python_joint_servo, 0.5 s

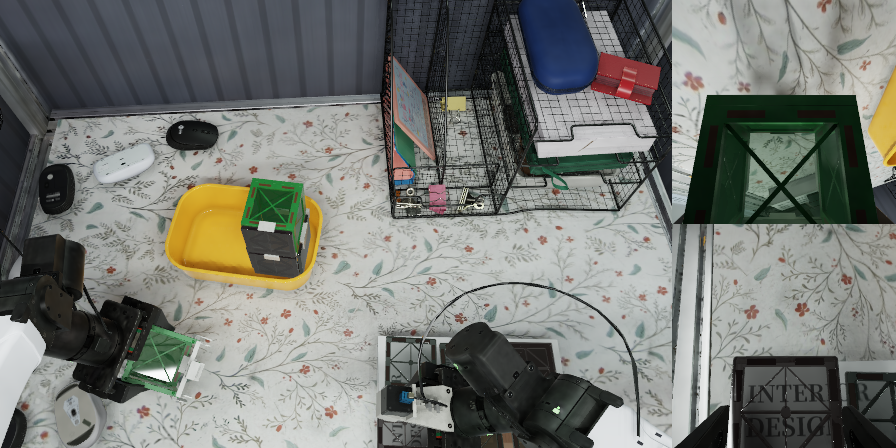R joints 43 58 28 -28 -24 -35, 130 -85 76, 6 63 -78, 100 -9 0, 74. L joints 5 77 57 -68 21 -62, 224 257 113, 7 -38 -92, 91 -36 22, 77. Camera -5 11 864, 49 -1 -87, -5 -100 -1
right.servo_j([0.749, 1.020, 0.496, -0.489, -0.419, -0.607])
right.gripper.move(0.074)
left.servo_j([0.084, 1.341, 0.998, -1.192, 0.371, -1.075])
left.gripper.move(0.077)

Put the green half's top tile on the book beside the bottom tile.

right.servo_j([0.720, 1.011, 0.415, -0.446, -0.448, -0.659])
right.gripper.move(0.064)
left.servo_j([0.042, 1.344, 1.147, -1.189, 0.309, -0.785])
left.gripper.move(0.036)
